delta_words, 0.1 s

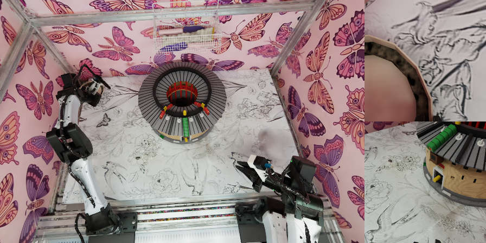R 197 657 146, -78 36 50, 54 -1 84, 12. L -463 823 559, 13 81 57, 85 21 -48, 7. Camera 869, -1 90 44, 100 1 0

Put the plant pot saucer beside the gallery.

R tipaway 0 close 1 L up 4 away 1 tipaway 1 close 7
